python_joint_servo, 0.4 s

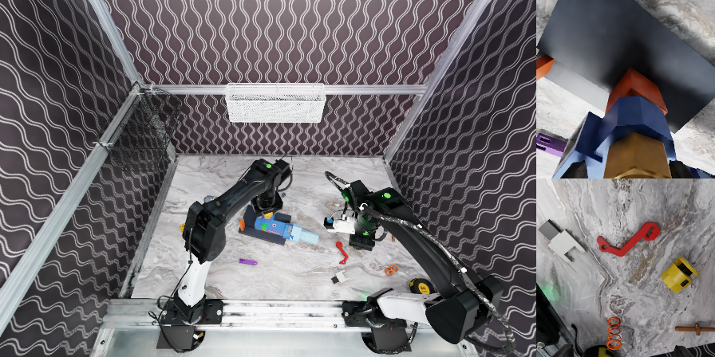R joints 23 75 72 -86 8 -52, 196 -244 188, 5 -11 -99, 96 -26 8, 58. L joints -38 119 112 -83 1 -60, 312 59 144, -1 2 -100, 37 -93 -2, 51. Camera -104 45 890, 62 1 -79, 1 -100 0
right.servo_j([0.405, 1.316, 1.256, -1.507, 0.138, -0.907])
right.gripper.move(0.058)
left.servo_j([-0.662, 2.085, 1.960, -1.455, 0.009, -1.048])
left.gripper.move(0.051)

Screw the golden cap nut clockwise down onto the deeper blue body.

right.gripper.move(0.060)
left.servo_j([-0.662, 2.087, 1.978, -1.449, 0.015, -1.143])
left.gripper.move(0.000)
